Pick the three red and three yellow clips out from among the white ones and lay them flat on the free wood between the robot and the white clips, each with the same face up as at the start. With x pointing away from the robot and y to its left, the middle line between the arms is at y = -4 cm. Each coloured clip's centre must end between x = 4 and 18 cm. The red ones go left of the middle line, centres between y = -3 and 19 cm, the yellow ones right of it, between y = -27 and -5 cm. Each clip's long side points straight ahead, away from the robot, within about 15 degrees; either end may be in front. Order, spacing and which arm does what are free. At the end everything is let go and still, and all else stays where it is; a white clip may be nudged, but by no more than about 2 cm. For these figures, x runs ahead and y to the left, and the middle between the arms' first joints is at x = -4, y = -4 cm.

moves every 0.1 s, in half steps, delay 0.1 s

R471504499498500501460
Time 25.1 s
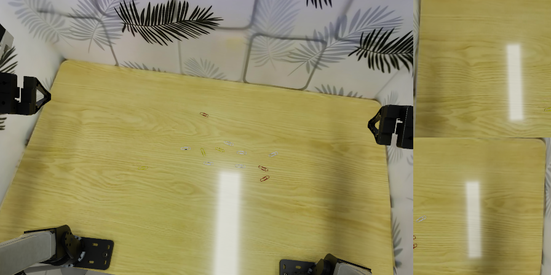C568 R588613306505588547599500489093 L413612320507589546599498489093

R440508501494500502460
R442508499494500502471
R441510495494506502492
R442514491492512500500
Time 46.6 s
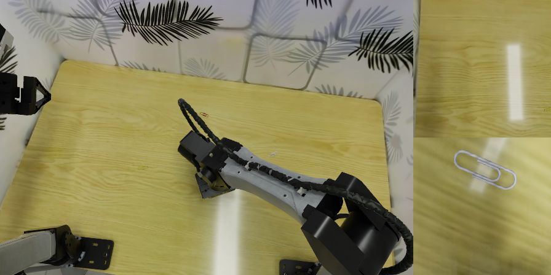C568 R508685292500600502595499531027 L413612320507588546599498489093

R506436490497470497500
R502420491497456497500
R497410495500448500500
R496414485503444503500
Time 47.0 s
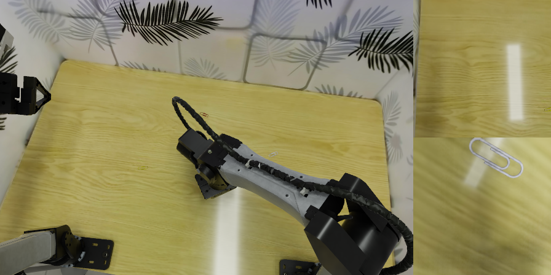C568 R508680292502600500589498545027 L413612320507588546599498489093

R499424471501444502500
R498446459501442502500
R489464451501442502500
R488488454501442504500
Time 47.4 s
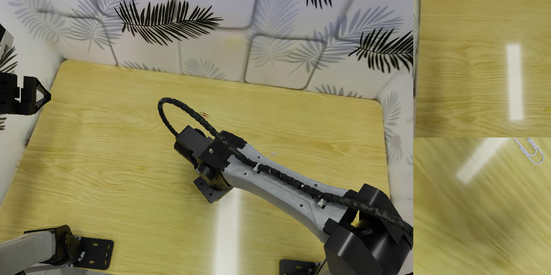C568 R508674288502600500574499567027 L413612320507588546599498489093

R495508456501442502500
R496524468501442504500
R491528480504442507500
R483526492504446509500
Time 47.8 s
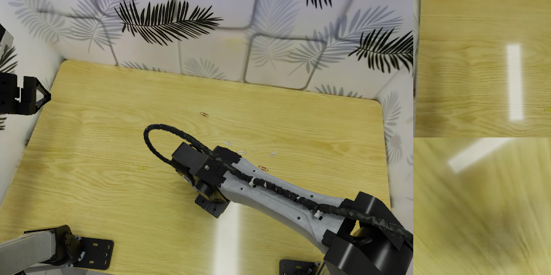C568 R509679281504600498553500585027 L413612320507588546599498489093

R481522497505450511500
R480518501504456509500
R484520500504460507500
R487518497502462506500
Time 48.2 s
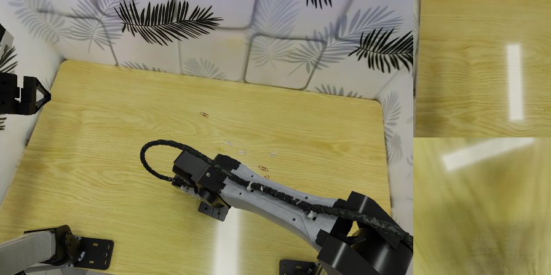C568 R508683281501600500534499594027 L413612320507588546599498489093

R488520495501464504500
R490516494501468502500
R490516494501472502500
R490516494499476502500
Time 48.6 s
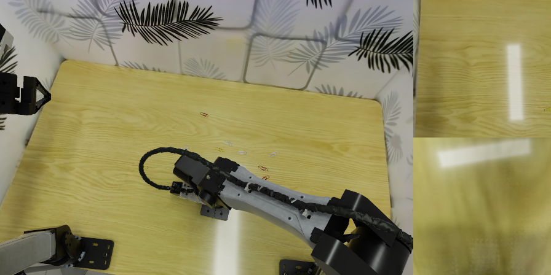C568 R508685282501600501520499598027 L413612320507588546599498489093

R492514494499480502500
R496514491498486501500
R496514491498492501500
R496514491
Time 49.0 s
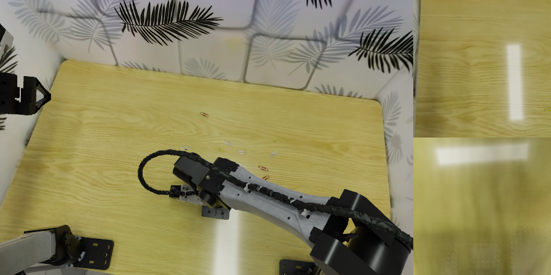C568 R508685282500600501513499599027 L413612320507588546599498489093

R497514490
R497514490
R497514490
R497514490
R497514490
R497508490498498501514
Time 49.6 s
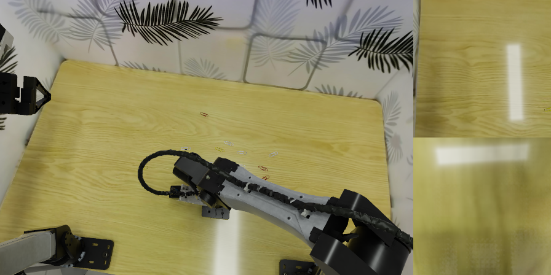C568 R507685282500600501512499599027 L413612320507588546599498489093

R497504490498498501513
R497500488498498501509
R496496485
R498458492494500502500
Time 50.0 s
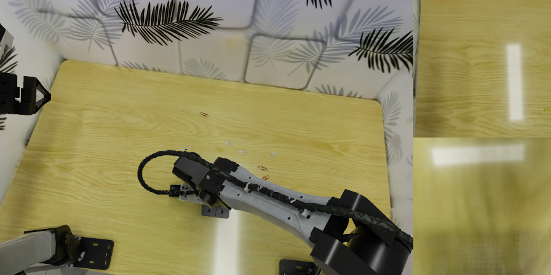C568 R507685283500600503512497599039 L413612320507588546599498489093

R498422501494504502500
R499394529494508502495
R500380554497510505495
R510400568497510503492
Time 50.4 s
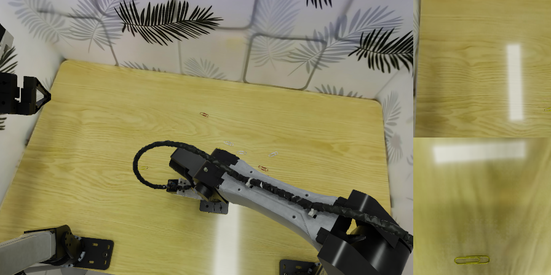C568 R506675289500600504515496599035 L413612320507588546599498489093

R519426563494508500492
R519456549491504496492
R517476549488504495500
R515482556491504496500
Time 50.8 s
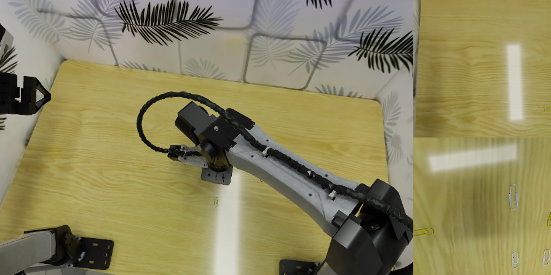C568 R508666301500600504521496598025 L413612320507588546599498489093

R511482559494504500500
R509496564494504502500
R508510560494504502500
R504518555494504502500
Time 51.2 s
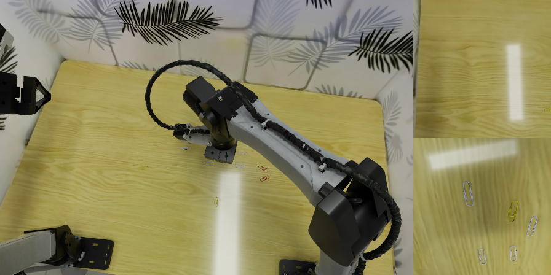C568 R511666314501600503526497597025 L413612320507588546599498489093

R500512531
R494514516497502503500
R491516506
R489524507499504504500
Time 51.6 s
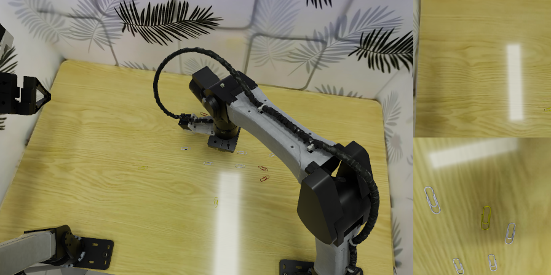C568 R512670318502600501528498596025 L413612320507588546599498489093

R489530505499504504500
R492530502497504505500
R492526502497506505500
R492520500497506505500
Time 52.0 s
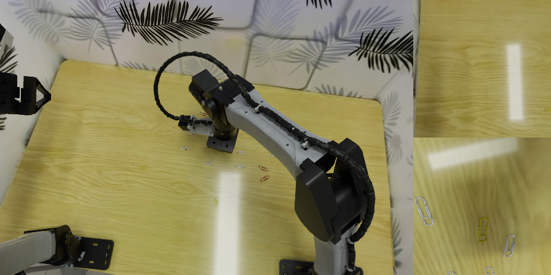C568 R512674319502600502528498596025 L413612320507588546599498489093

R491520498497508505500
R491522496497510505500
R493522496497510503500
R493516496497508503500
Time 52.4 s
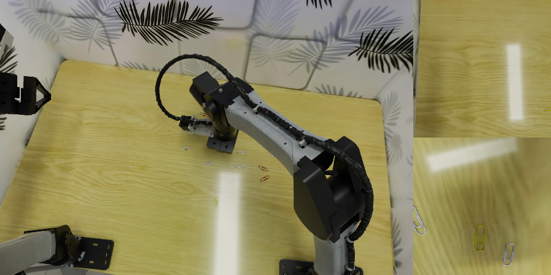C568 R512677320502600502530498595025 L413612320507588546599498489093

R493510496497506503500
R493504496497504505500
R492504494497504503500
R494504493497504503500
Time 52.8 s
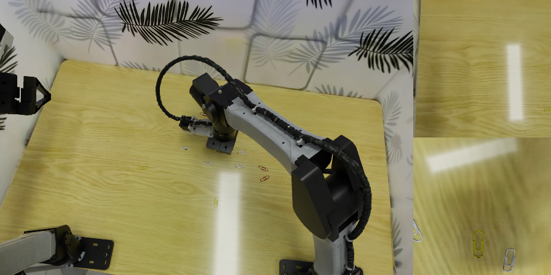C568 R512678320502600502531497595025 L413612320507588546599498489093

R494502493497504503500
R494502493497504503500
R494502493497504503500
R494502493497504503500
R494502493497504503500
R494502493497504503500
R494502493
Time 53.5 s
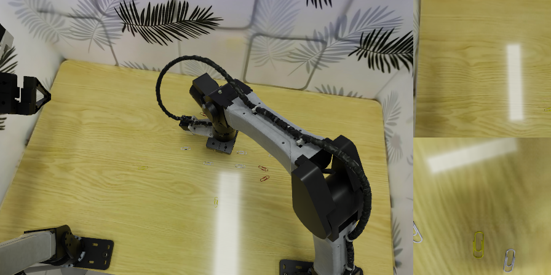C568 R512678320501600502532498595025 L413612320507588546599498489093

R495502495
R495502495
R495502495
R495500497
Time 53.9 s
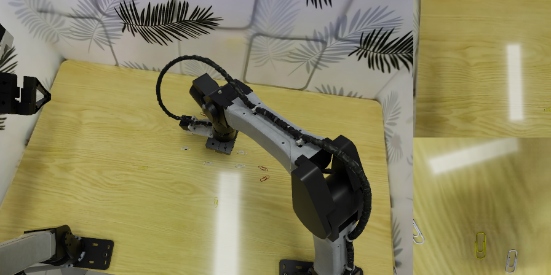C568 R512678320501600502533498594025 L413612320507588546599498489093

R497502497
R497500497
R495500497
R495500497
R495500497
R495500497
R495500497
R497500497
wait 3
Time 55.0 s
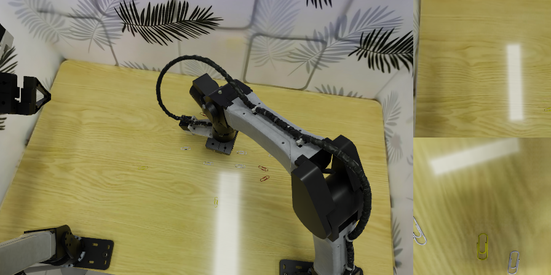C568 R511678319500600501533499594025 L413612320507588546599498489093

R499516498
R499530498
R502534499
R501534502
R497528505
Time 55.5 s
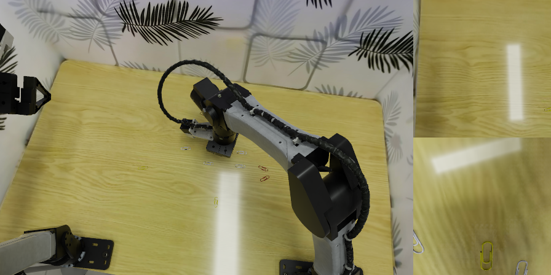C568 R512682318501600500533500594025 L413612320507588546599498489093

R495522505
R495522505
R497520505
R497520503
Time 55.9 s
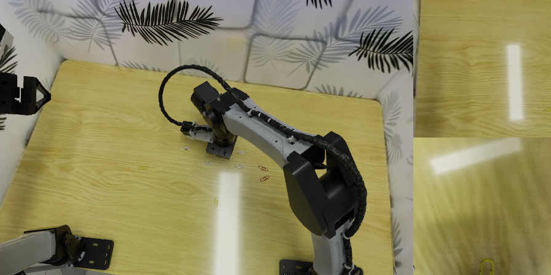C568 R512685319501600500533499594025 L413612320507588546599498489093

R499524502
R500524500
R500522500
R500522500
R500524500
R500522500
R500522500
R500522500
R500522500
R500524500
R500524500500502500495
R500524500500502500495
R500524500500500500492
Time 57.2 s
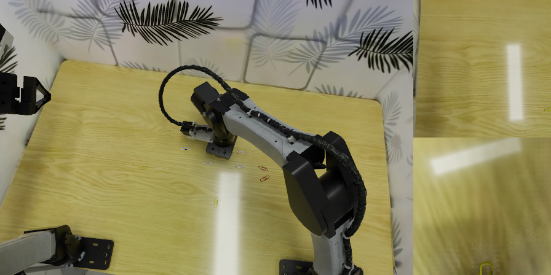C568 R511685319500600501534499594021 L413612320507588546599498489093

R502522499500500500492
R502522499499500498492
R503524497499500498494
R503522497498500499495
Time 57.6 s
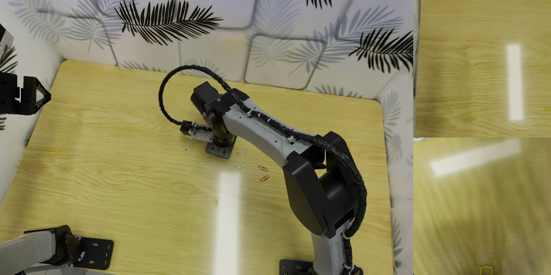C568 R511685319499600501534499594011 L413612320507588546599498489093

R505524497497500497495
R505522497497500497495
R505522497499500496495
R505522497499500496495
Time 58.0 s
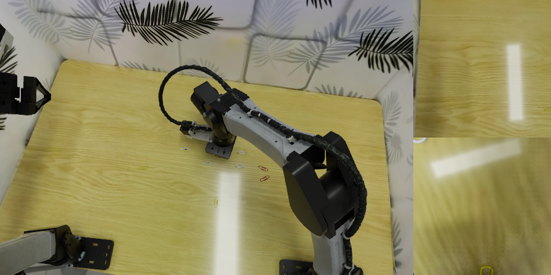C568 R511685319499600501534499594008 L413612320507588546599498489093

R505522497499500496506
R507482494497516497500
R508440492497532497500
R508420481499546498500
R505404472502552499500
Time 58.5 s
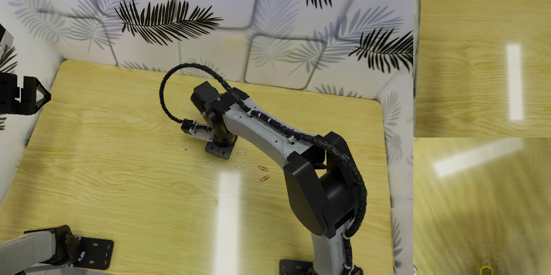C568 R512683318501600499544501590008 L413612320507588546599498489093

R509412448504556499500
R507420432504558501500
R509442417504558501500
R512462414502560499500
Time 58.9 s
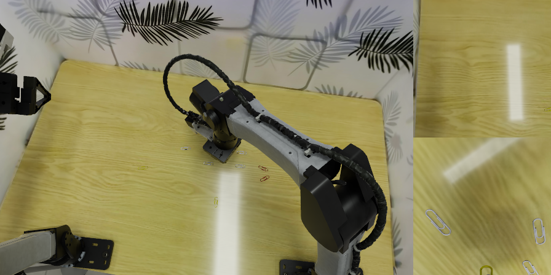C568 R512674310501600500566500575008 L413612320507588546599498489093

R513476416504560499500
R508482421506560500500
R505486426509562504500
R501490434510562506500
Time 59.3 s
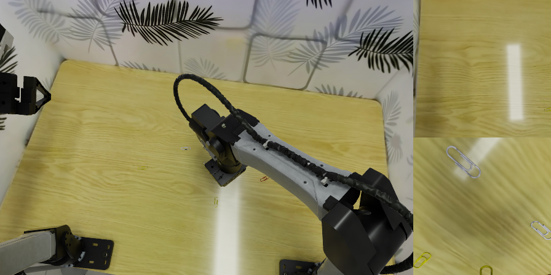C568 R516674294505600496584498554008 L413612320507588546599498489093

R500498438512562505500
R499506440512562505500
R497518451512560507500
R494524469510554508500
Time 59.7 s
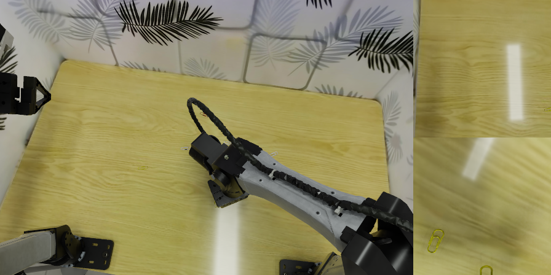C568 R517678281505600496596496529008 L413612320507588546599498489093

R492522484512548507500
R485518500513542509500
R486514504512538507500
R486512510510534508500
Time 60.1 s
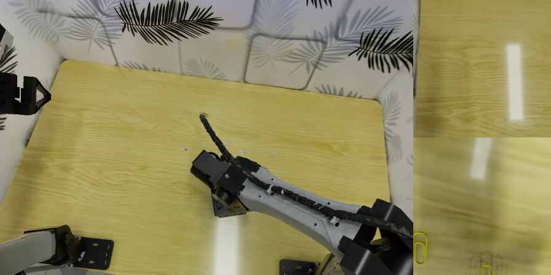C568 R518683278505600496600496508008 L413612320507588546599498489093

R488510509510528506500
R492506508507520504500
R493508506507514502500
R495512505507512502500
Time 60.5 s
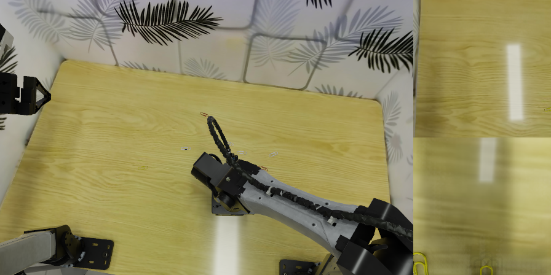C568 R517685279502600498600498495008 L413612320507588546599498489093

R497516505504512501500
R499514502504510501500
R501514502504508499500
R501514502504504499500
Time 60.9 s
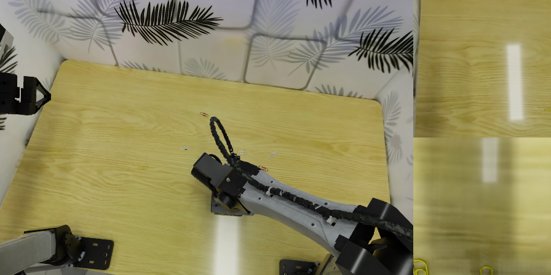C568 R516685279502600498599498490008 L413612320507588546599498489093

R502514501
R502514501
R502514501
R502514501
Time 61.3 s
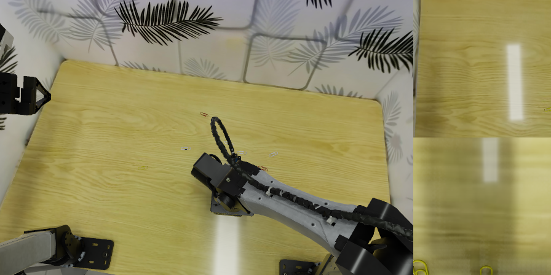C568 R516685279502600498599498489008 L413612320507588546599498489093

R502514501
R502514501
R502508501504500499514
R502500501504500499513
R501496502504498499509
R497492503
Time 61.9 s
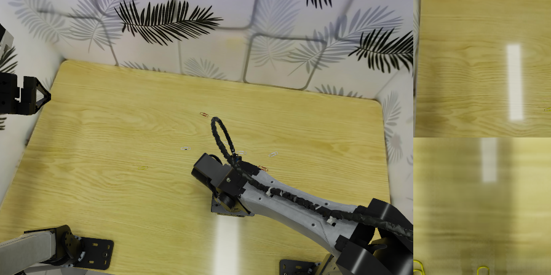C568 R517685279502600498599497488020 L413612320507588546599498489093

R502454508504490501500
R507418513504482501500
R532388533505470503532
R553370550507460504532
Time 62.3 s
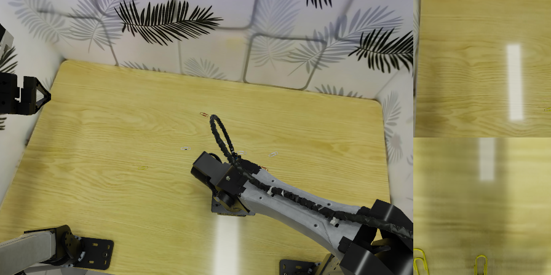C568 R517679280502600498600498494035 L413612320507588546599498489093

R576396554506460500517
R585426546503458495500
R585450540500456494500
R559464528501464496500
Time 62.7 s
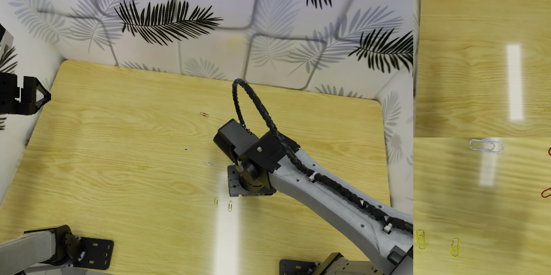C568 R528668289501600498600500506051 L413612320507588546599498489093

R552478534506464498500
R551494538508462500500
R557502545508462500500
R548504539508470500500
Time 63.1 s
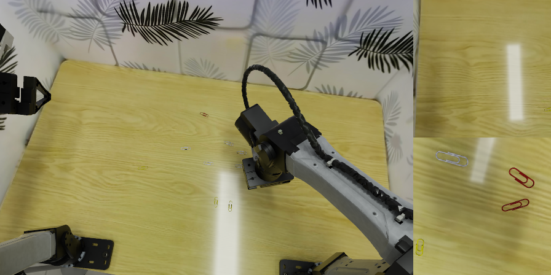C568 R537668294500600497598500519051 L413612320507588546599498489093

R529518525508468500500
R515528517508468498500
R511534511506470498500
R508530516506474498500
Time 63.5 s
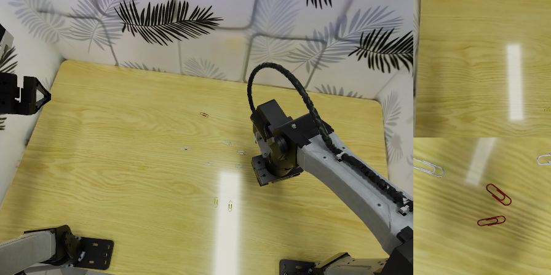C568 R540672296500600497595501531051 L413612320507588546599498489093

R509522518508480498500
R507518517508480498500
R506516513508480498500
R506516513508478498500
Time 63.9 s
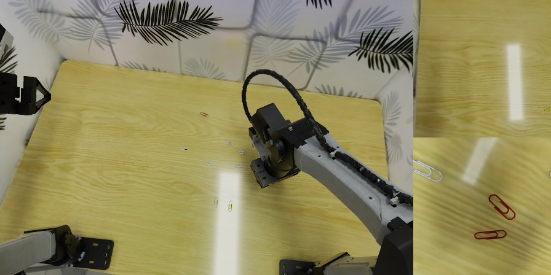C568 R541675296500600498592501538051 L413612320507588546599498489093

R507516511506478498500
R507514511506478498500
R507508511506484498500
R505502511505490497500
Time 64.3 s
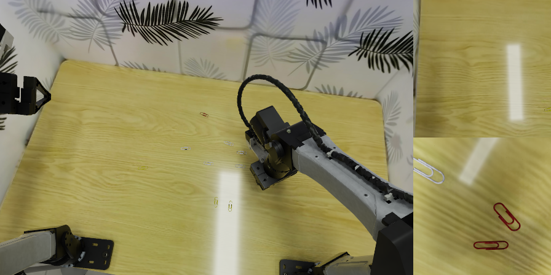C568 R541678297499600498589502546052 L413612320507588546599498489093

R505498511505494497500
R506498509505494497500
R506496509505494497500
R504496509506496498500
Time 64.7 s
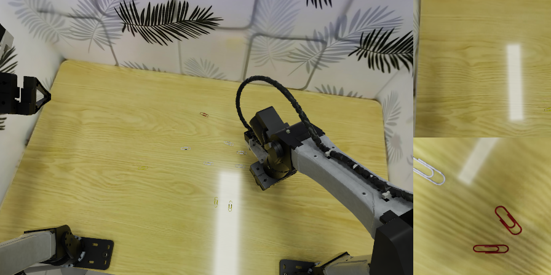C568 R541679297499600498588502547052 L413612320507588546599498489093

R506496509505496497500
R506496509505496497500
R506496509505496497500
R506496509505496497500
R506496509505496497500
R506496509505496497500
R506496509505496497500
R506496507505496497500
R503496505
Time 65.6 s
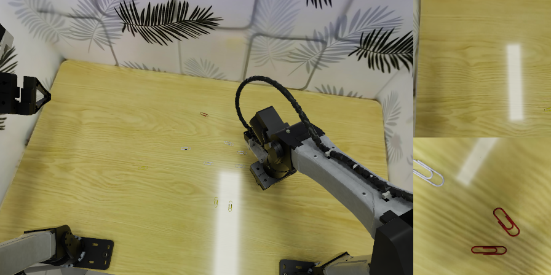C568 R541679297500600499588500548052 L413612320507588546599498489093

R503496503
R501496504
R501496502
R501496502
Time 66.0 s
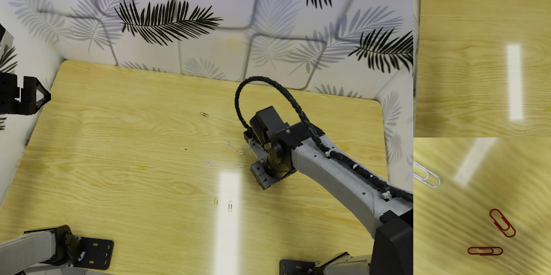C568 R541679298501600500587499549052 L413612320507588546599498489093

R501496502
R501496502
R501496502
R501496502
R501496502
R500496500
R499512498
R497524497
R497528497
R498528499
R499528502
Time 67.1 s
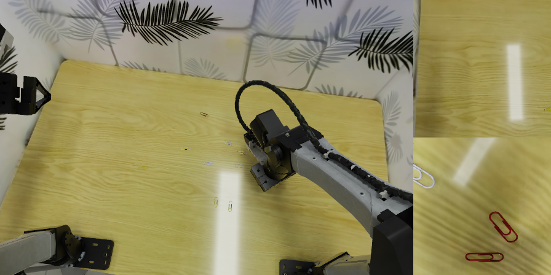C568 R542681297501600501587499549052 L413612320507588546599498489093

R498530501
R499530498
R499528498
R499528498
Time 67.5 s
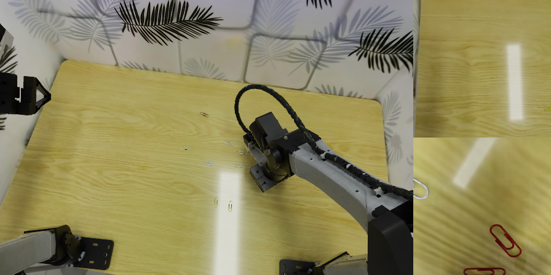C568 R542684298500600502587499549052 L413612320507588546599498489093

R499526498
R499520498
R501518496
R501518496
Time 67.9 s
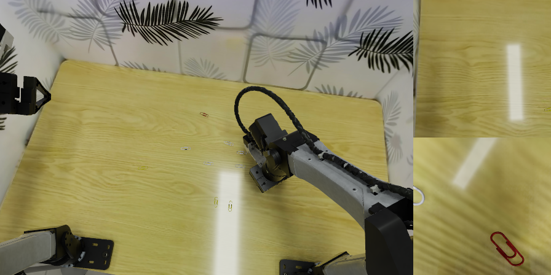C568 R542685298500600502587499549052 L413612320507588546599498489093

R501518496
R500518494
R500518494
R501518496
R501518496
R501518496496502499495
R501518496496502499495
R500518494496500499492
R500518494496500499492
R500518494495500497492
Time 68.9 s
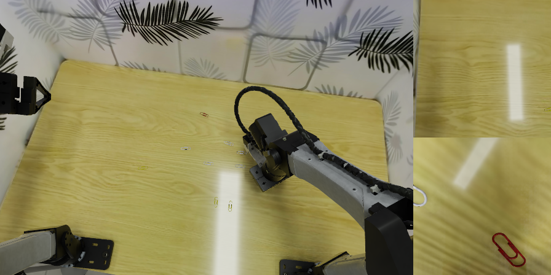C568 R541685298500600502587499549042 L413612320507588546599498489093

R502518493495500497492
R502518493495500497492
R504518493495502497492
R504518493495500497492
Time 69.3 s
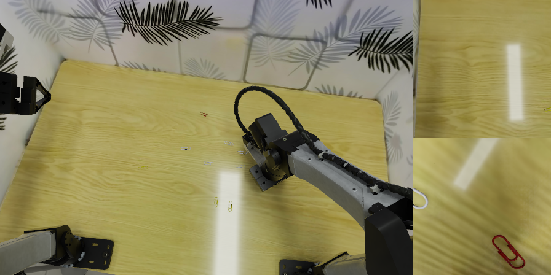C568 R541685298499600502587499549031 L413612320507588546599498489093

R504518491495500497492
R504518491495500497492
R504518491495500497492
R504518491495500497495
